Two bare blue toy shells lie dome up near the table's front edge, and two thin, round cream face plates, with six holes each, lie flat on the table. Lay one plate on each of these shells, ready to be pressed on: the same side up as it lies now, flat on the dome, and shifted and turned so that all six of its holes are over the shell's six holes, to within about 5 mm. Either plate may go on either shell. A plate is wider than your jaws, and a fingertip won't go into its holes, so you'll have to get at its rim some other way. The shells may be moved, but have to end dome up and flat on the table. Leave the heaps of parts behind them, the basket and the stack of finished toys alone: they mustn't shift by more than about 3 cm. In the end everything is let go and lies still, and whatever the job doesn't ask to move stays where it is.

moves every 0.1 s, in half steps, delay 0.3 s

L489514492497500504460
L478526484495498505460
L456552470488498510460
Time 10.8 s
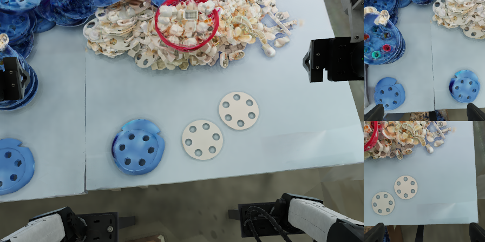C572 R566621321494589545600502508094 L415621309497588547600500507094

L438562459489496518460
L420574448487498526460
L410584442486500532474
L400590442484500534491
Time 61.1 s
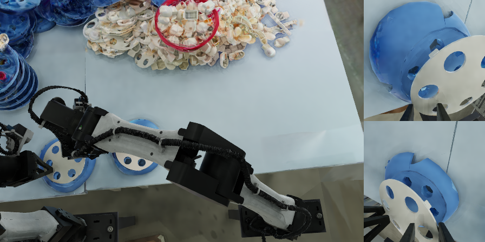C572 R428690289455589494587545518026 L408693275542590506588458522026

R504554452487492496500 L568476505508494463500
R502550452487492496500 L568472507508494463500
R502548452487492496500 L566470507508494465500
R500548453486492498500 L566470507508492465500
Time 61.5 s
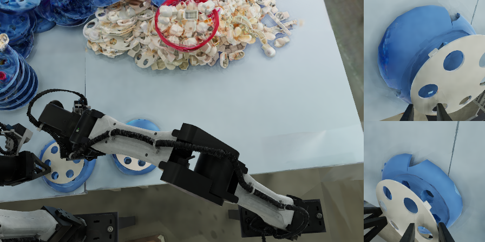C572 R427693288456590494588545516026 L406695276542591506589458519026

R500548453486492498500 L566470507508492465500
R502548454486492498500 L566470507508492465500
R500548453486492498500 L566470507508492465500
R496516453491494505500 L554468519509494469500
R490482454494496511500 L542468529511494473500
R488486451496498511500 L542472529511494471500
R486484451498498514500 L541476531509494471500
R494524450495494507500 L556486520507496469500
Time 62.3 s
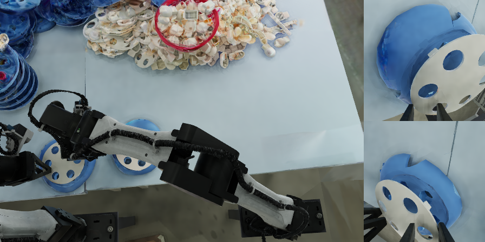C572 R427694288456590494588545516026 L406695276542591505589458519026

R500564449490492500500 L568490507504496466500
R501562458490492500500 L568488503506494466500
R502556464490492498500 L569484502504492466500
R500552464490492498500 L566478503504492466500
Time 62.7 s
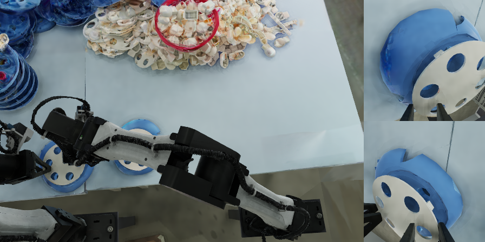C572 R428696286455589495588545515026 L406697277543590505588457519026

R500546464490492500500 L564476503504494466500
R500542464490492500500 L566474503504494466500
R500538464490492500500 L566474503504494464500
R500538464490492500500 L566474503504492464500
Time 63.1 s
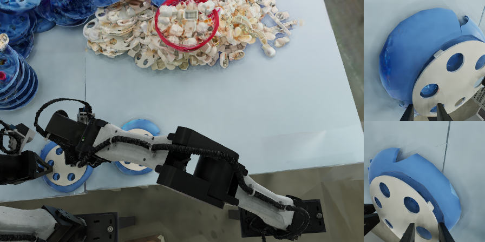C572 R428699286455589495588545515026 L406698277542591505589458518026

R500538464490492500500 L566474503504494464500
R500538464490492500500 L566472503504494466500
R500538464490492500500 L566472503504492466500
R492492466493490507500 L562456506504492466500
R485446471494490513500 L559440512505490468500
R497458467492488509500 L572442504504490464500
R508470465491488505500 L585444498503488460500
R499468467492488511500 L578454505506488465500
R491466472493486515500 L571462512509488469500
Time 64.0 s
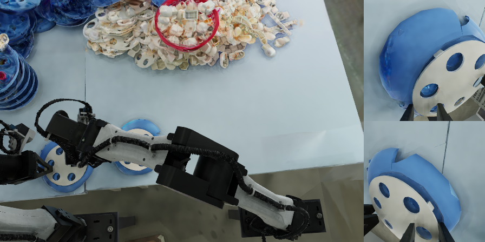C572 R428699286455589495588545515026 L406698277542590505589458518026

R495506469492486509500 L571470510506488466500
R500542465489488502500 L570476508504490466500
R500546465489490502500 L568480505504490466500
R500546465489492502500 L566482503504492466500
